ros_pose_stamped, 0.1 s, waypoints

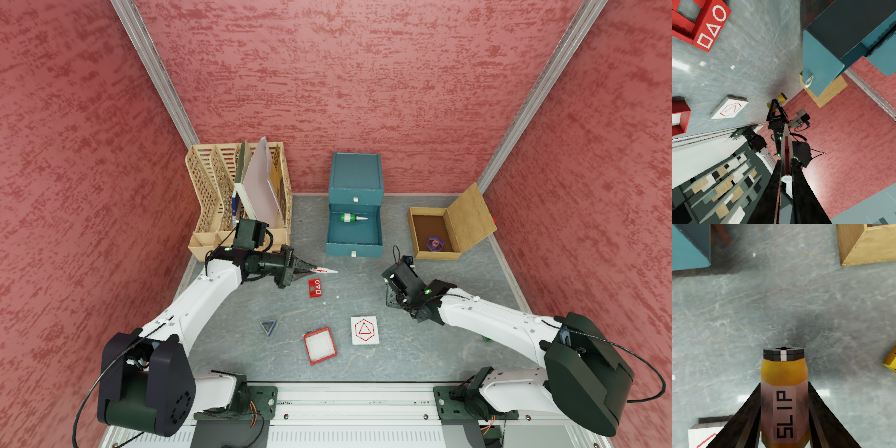R 272 -140 58, 49 1 -87, -8 -99 -6, 38. L 283 118 192, 13 -88 -46, 75 -22 63, 12. Camera -47 59 799, 63 -1 -78, 0 -100 1
right_pose: {position: {x: 0.2719, y: -0.1396, z: 0.0577}, orientation: {x: -0.966, y: 0.049, z: -0.253, w: 0.018}}
right_gripper: {position: 0.0378}
left_pose: {position: {x: 0.2830, y: 0.1182, z: 0.1919}, orientation: {x: 0.764, y: 0.383, z: -0.162, w: 0.494}}
left_gripper: {position: 0.0124}

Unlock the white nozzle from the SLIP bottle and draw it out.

right_pose: {position: {x: 0.2710, y: -0.1528, z: 0.0360}, orientation: {x: -0.966, y: 0.080, z: -0.244, w: -0.009}}
right_gripper: {position: 0.0000}
left_pose: {position: {x: 0.2829, y: 0.1179, z: 0.1915}, orientation: {x: 0.764, y: 0.383, z: -0.162, w: 0.494}}
left_gripper: {position: 0.0000}
